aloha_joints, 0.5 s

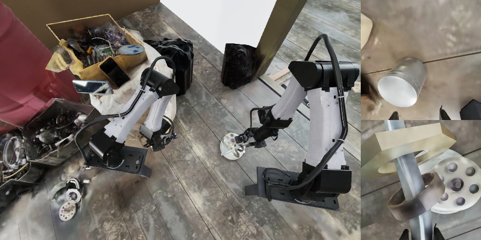R joints 7 153 48 9 -16 -104, 226 -234 195, -11 27 -96, 94 35 -1, 20. L joints -28 170 38 46 -7 35, 169 247 145, 13 8 -99, -87 -46 -15, 34. Camera -78 11 1001, 44 14 -89, 17 -98 -7
[-0.484, 2.965, 0.656, 0.801, -0.121, 0.603, 0.37, 0.119, 2.666, 0.844, 0.158, -0.277, -1.817, 0.22]

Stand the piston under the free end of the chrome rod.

[-0.220, 2.907, 0.756, 0.557, -0.075, 0.858, 0.50, 0.119, 2.666, 0.844, 0.158, -0.277, -1.817, 0.00]
